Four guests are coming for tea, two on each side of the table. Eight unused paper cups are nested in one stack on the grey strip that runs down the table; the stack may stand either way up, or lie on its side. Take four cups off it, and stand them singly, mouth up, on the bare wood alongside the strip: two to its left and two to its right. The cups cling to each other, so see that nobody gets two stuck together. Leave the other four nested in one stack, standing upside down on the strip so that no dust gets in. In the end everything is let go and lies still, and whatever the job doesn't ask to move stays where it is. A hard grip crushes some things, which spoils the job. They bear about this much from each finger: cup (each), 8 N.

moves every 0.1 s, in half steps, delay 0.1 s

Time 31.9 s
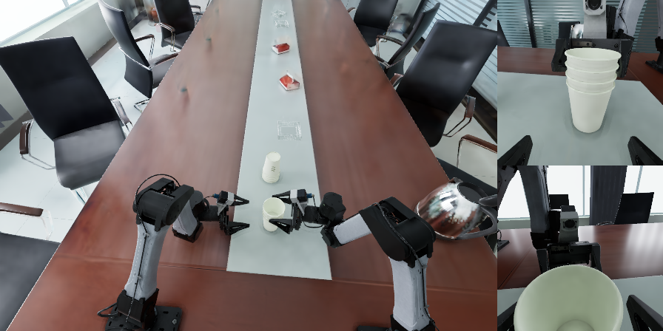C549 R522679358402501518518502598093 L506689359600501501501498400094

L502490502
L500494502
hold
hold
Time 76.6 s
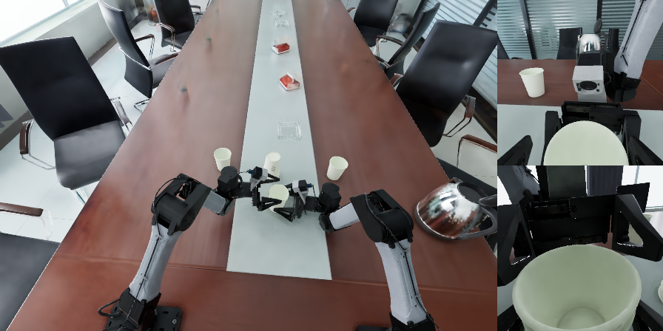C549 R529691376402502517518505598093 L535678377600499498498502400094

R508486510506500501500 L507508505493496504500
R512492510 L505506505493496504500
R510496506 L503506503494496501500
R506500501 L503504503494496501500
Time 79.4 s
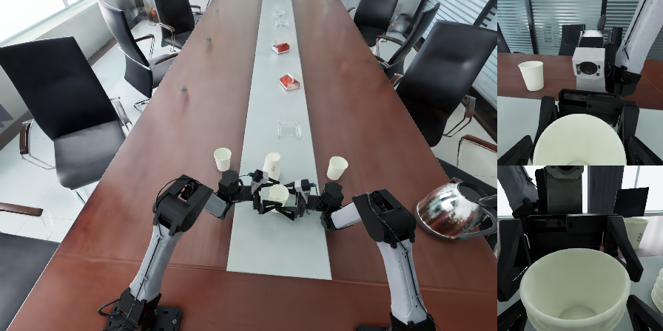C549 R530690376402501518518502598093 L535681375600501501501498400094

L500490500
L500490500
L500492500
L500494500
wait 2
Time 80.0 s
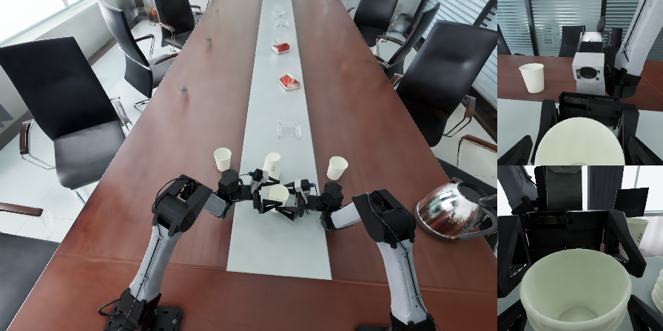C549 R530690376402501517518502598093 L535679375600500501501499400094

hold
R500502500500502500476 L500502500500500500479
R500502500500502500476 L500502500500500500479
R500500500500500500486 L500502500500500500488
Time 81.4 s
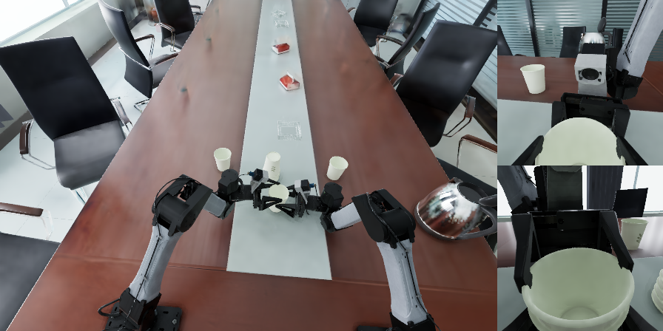C549 R530690376402501518518502598067 L535679376600500501501500400070

L500504500493502506500
L500502500493502506500
L500498500495502503500
R500504502 L500492500
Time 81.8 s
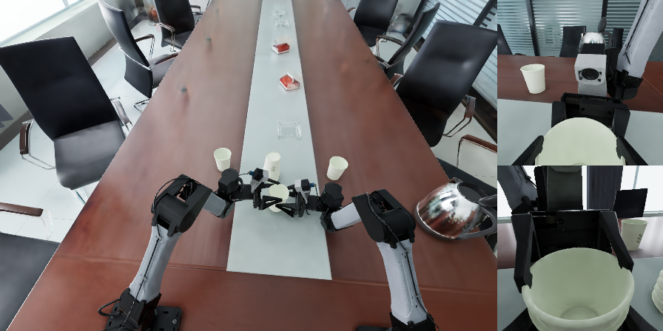C549 R530689376402500518518503598067 L535679376600500501501499400069

R500504502 L500488500498502500500
R500506502 L500482498500502500500
R500506502 L502484498
R500508500 L502486498
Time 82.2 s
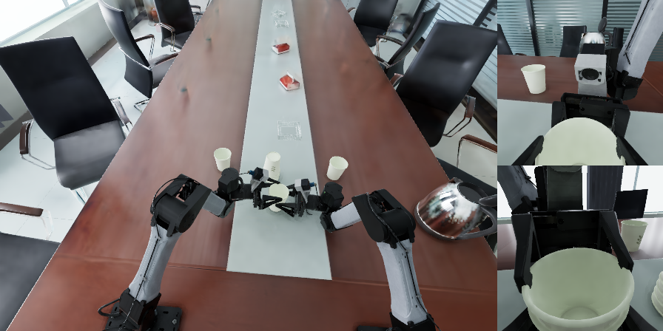C549 R530689376402500518518502598067 L535678376600501502502500400069

R500510500 L502488498
R502512500 L502488498
R500510500 L502488498
R500510500 L502488498
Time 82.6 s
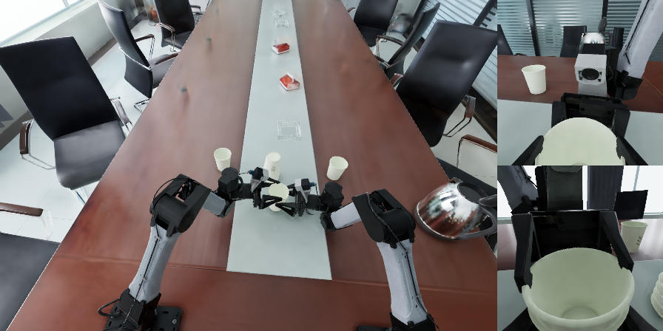C549 R530688376402500518518502598067 L535678376600501502502499400069

R502510500 L502490498
R500510500 L502490498
R500510500 L502490498
R500508500 L502490498
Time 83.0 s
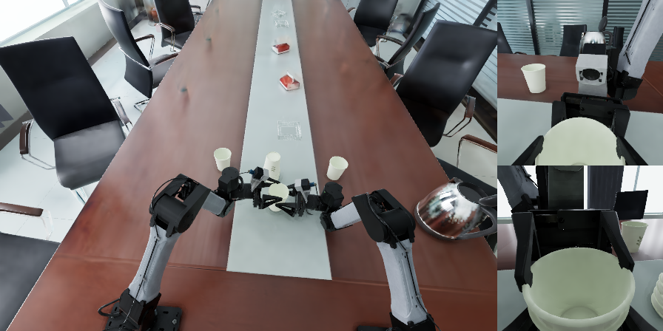C549 R530689376402500517517501598067 L535678376600502502502498400069

R502508500 L502488498
R500506500 L500488498
R500506500 L500488498
R500506500 L500490498
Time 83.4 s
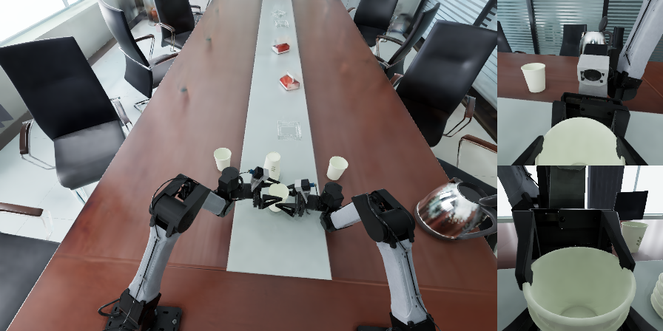C549 R530689376402500517517501598067 L535678376600502502502497400069

R500506500 L502490498
R502506500 L502490498
R500506500 L502490498
R500506500 L500490498
R500506500 L502490498
R502506500 L502492498
R502506502 L502492498
R502506502 L502492498
R502506502 L500492500
L500510502
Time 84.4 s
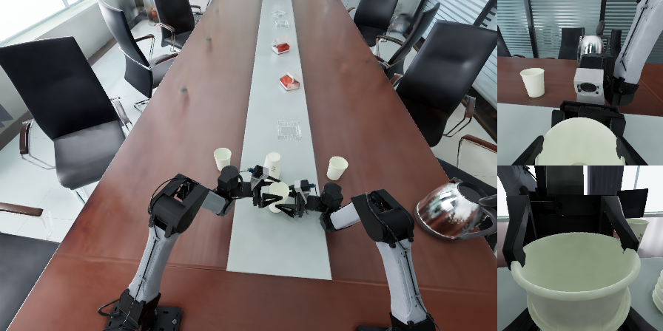C549 R530690376402501518518502598067 L535672375600498498498502400069

R500494502 L499534506493494506500
R500494502 L500544508492492508500
R500494500 L500542508492492508500
R500494500 L500512510493494506500
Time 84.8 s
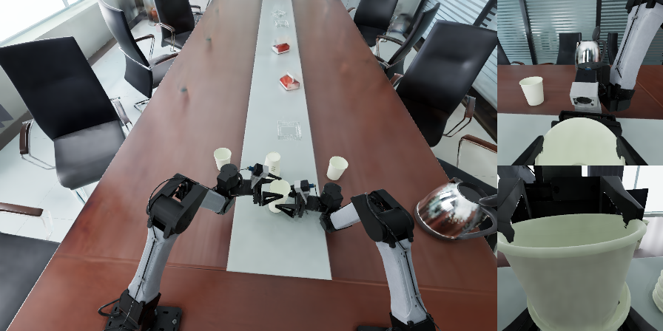C549 R530690376402501518518502598067 L535671375600498498498502400069

R500494500 L502480510495494505500
R500494500 L503450512
R500494500 L502416510
R500494500 L502386508505498497500
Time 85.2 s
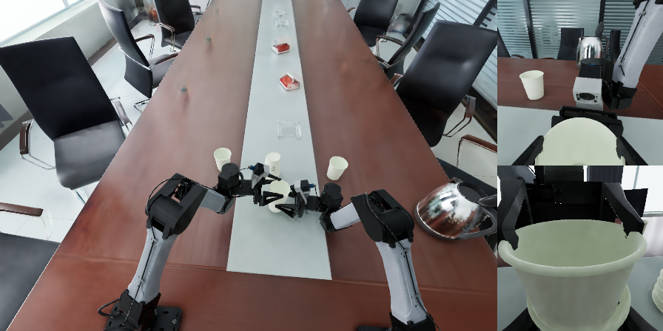C549 R530690376402501518518502598067 L535670375600501499499497400069

R500494500 L500400508507498496500
R500496500 L497406507505498497500
R500496500 L495414507
R500496498 L495434507
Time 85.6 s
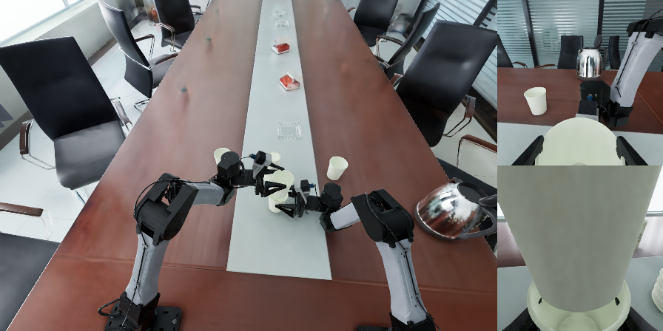C549 R530690376402501518518502598067 L536657375600499499499500400069

R522488497498500498500 L467448507
R544478496 L436468508
R550476493496498499500 L426482506
R562468495500500500500 L408490512500492500500
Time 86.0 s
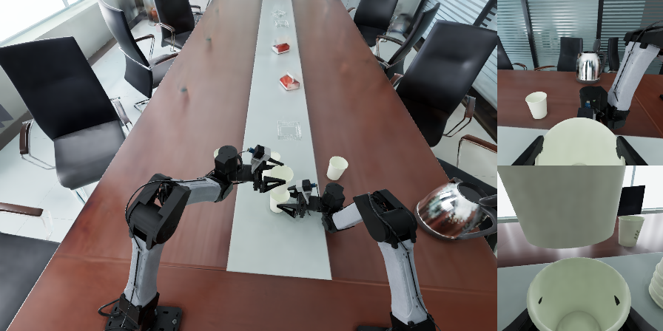C549 R534690377402503522522506597067 L531652376600500499499500400069

R565462490504500501500 L406488512504490499500
R566454484508500500500 L404486509506490499500
R548454483511496502500 L428480506508492498500
R549456489515500501500 L429490513510486498500
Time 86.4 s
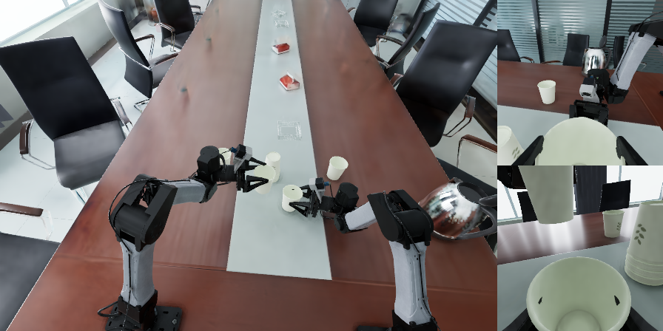C549 R546688378404504529529510595067 L517653378600501506506497400069

R554462492516504500500 L430502517508480498500
R566464494518508500500 L418514526508474500500
R554462496520506500500 L429506530508476500500
R557458500522508499500 L427504532512474499500
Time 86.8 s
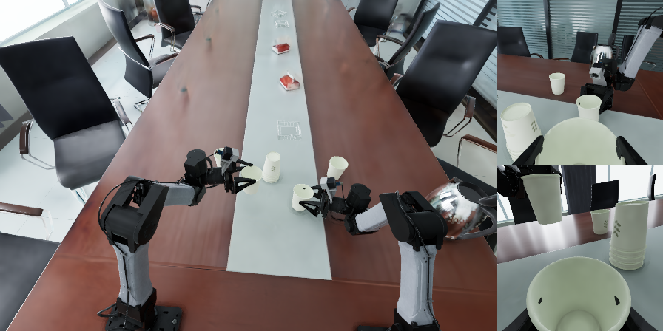C549 R557688378407505537537512592067 L507658380599503514514495401069

R557458498524508497500 L427504532512472499500
R565458498524512497500 L415512535510468500500
R553460499524508497500 L428506534510472500500
R558462502521510495500 L428506534512472499500
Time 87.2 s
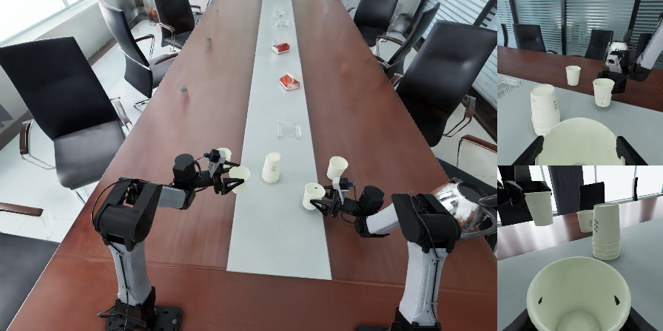C549 R567687379411506545546512588067 L496663385596503526527495404069

R559466499520510496500 L426510535512470499500
R569468499518512496500 L414520537511466502500
R555470500516508497500 L427518532509472502500
R557470500515510495500 L435534531507474503500
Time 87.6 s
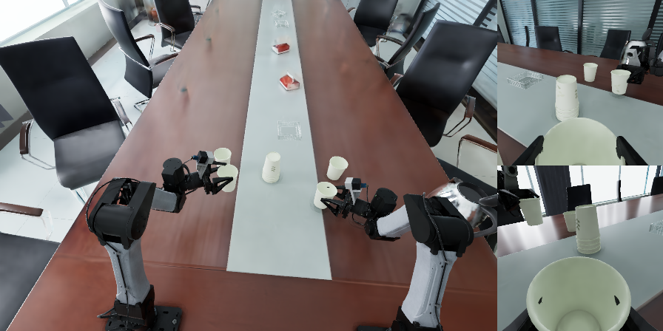C549 R578687380416506554554512583067 L485665389592503539539498408069

R557468500517510494500 L441550529502476502500
R563468498515510493500 L439570528500476502500
R553470501515508495500 L446562524498478502500
R543486499515506495500 L467542516502486502500
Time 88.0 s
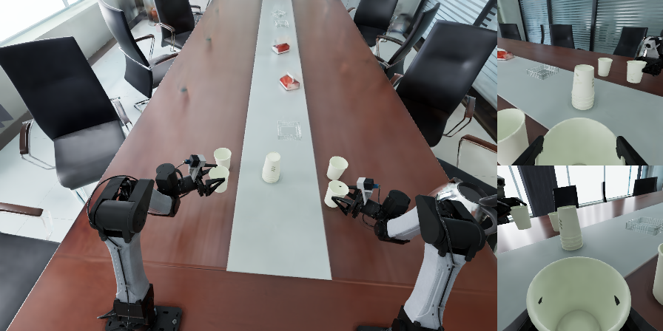C549 R591686381423507563564511576067 L477674392588504548548496412069

R528500496513502495500 L484522510506492501500
R519506494513500493500 L493520506506494501500
R517512494513498493500 L495522505502494502500
R517518494513498495500 L495520503
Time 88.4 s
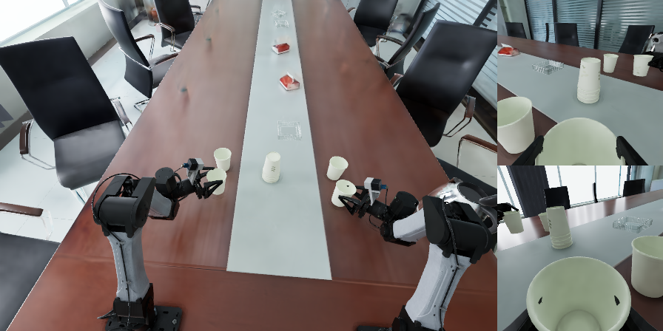C549 R594686381425507566566510574067 L477676392587503548549498413069

R513518495511498495500 L495518503
R509512496513498495500 L494520501500496502500
R505502497513496495500 L494522501
R495500497517494494500 L494520501
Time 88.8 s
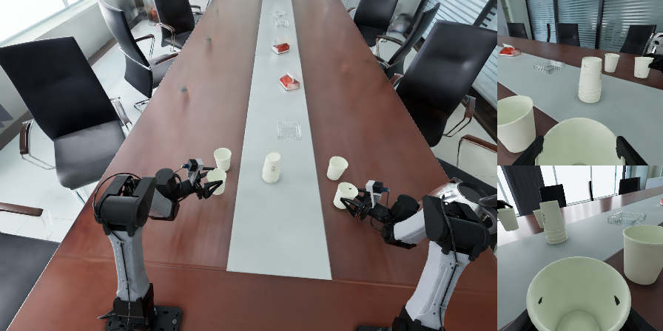C549 R597690381427508568568510573067 L477676392587503549549498413069

R487502497517490494500 L494516501
R483500496519490494500 L494514501
R487496497519490494500 L494514501
R487494497517490494500 L494512501
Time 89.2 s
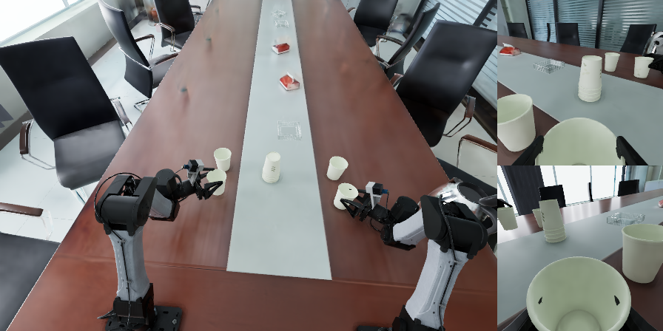C549 R597691381427507568568509573067 L477677392587504549549499413069

R487492497515490495500 L495508503
R487492497513492495500 L497502503
R487492497513492495500
R487492497513490495500
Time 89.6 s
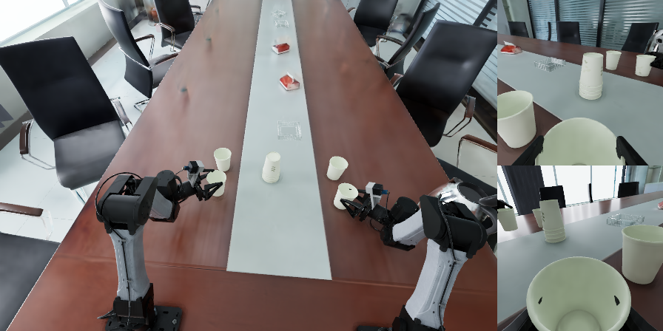C549 R597691381427506568568507573067 L477678392587504550550499413069

R487494497511492495500
R489494498509492496500
R494494499507494496500
R498494500504496499500
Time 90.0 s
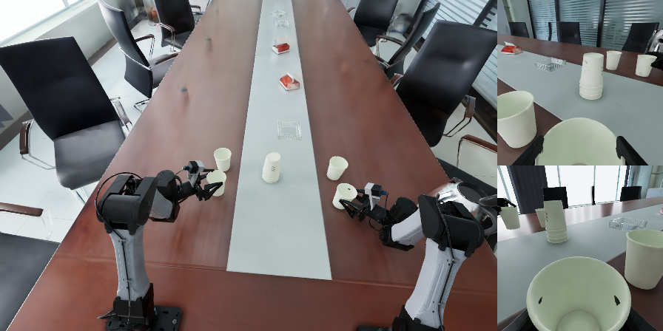C549 R595690381425504566566502575067 L477678392586504550550499413069

hold
hold
hold
hold
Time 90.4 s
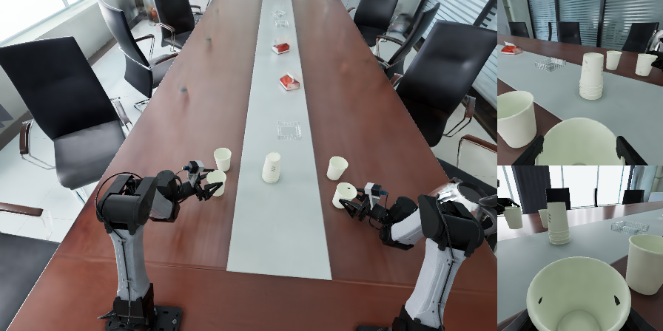C549 R595690381424504565565501576066 L477678392586504550550499413069

hold
R502504500 L500510500
R502508500 L500520500
R502508500 L500526500
R502506502 L500520500
R502502502 L500508500
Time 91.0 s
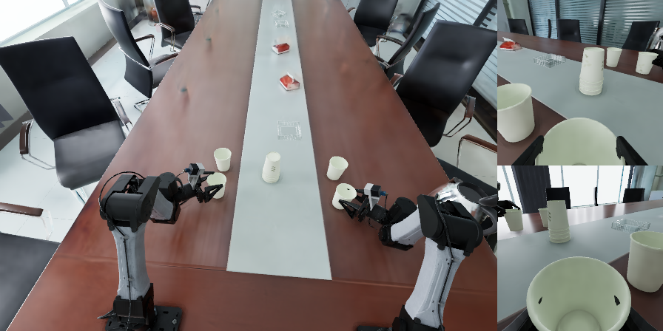C549 R595691381424504565565502576066 L477683392586505550550497414069

L500500502
R500500502500502500528 L500498502504500499525
R500498502500502500528 L500498502504500499525
R500498500500502500517 L500496502502500500515
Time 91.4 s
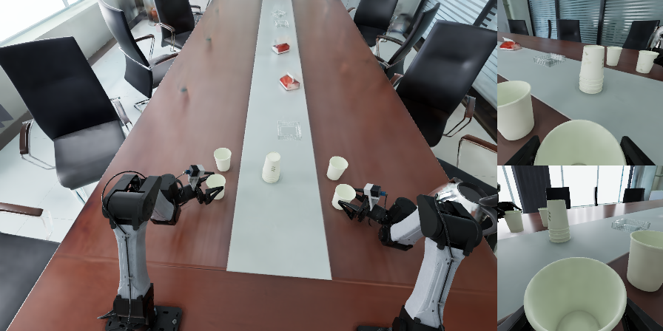C549 R595691381424504565565502576093 L477684392587504550550498413093

R502500500 L500494502
R502500500 L500494502
L500494502
L500494502
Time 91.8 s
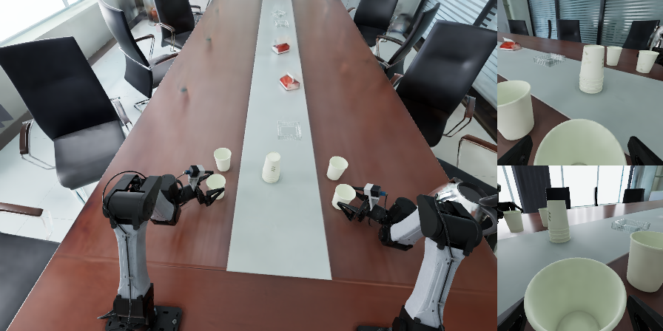C549 R595691381424504565565502576093 L477684392586504550550498413093

L500494502
R512482489 L484476493
R526464478 L470456486
R545432462 L448426470
R561400452 L431404458
R562388446503496497500 L430400450
R555400441502492498500 L436412449498506500500
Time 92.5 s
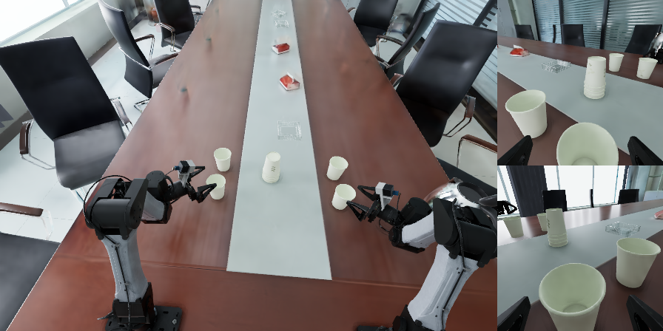C549 R604678376427503568568501573093 L466669389585502553553502415093

R536432447496490501500 L455444453492508500500
R523460454493490504500 L468468458488510501500
R505484466491490504500 L486494466487508499500
R497494476493492504500 L496504474487508499500
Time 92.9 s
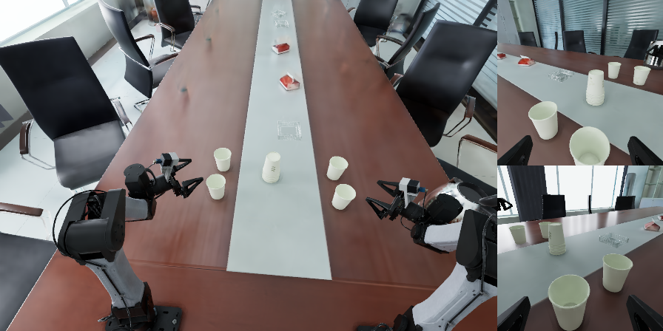C549 R611669371426503568568500574093 L459659385585502552552502415093

R492494483497492503500 L500508480492506500500
R493492487 L500506484494504499500
R495492487 L499502486
R495492489 L499500486
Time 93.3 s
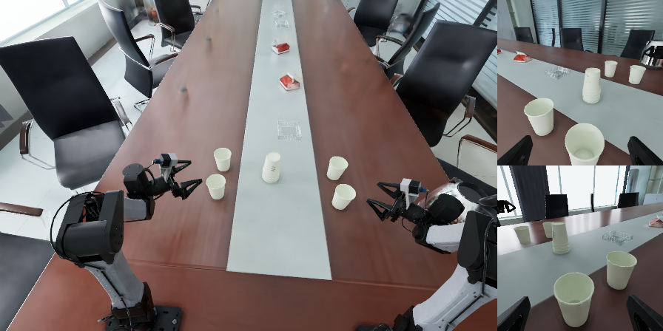C549 R611669370425504566566503575093 L460661384586503551551500414093

R496492491 L499498488
R496492493 L498496492
R499494496
hold
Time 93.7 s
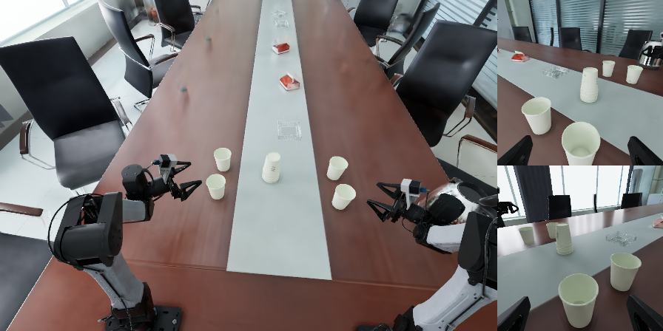C549 R610668368423503564564503576093 L459660383586503550550499414093

hold
hold
hold
hold
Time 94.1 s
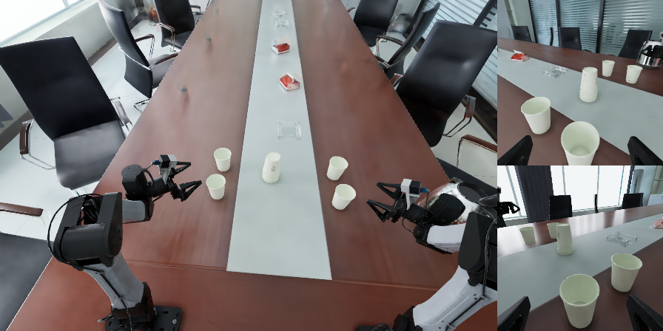C549 R610668368423503564564503577093 L459660382586503550550499414093

hold
hold
hold
hold
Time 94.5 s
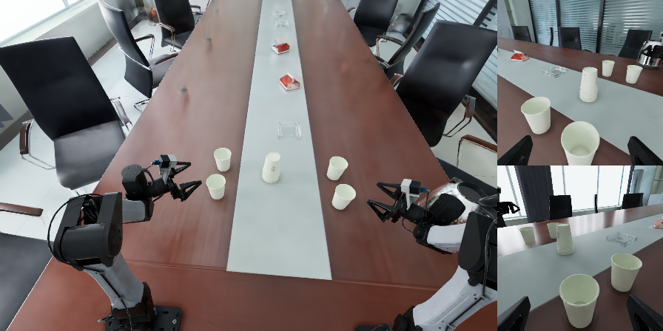C549 R610668368423503564564503577093 L459660382586503550550499414093

hold
hold
hold
hold
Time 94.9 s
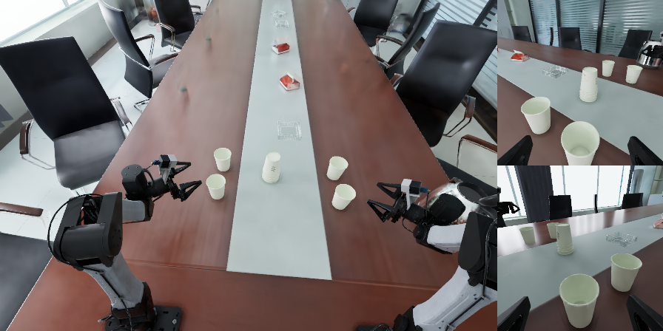C549 R610668368423503564564503576093 L459660382586503550550499414093

hold
hold
hold
hold
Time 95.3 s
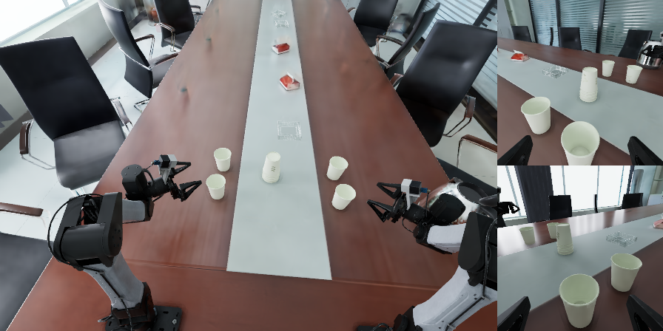C549 R610668368423503564564503576093 L459660382586503550550499414093

done
